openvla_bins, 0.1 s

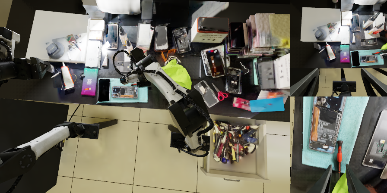R -28 -83 730, -20 19 96, -20 -97 15, 32. L -407 -117 472, 7 -37 93, 100 7 -5, 94. Camera 759, -4 -13 -99

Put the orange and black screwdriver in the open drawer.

128 128 136 128 128 128 83 128 128 128 128 128 128 255
